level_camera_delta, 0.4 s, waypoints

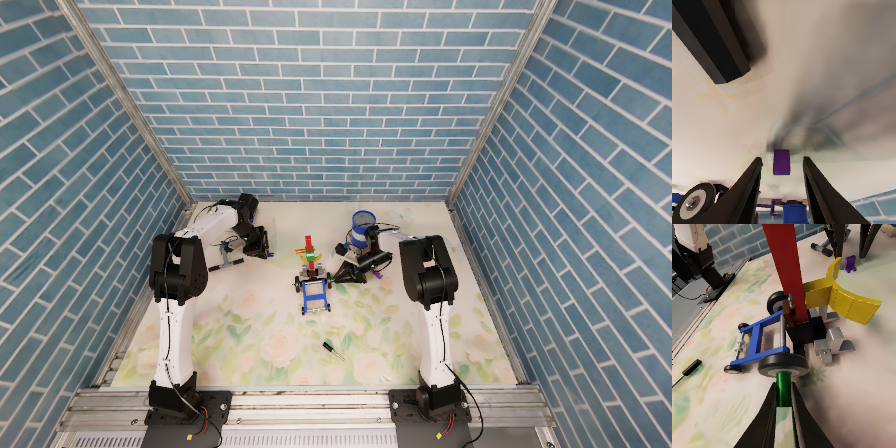R 13 768 400, -84 48 -27, -12 31 94, 15. L -253 780 513, 26 97 3, -8 0 100, 42. Camera 801, 1 77 64, 100 -1 0

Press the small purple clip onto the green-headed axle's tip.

R500500501500500501498 L505505499500500500499
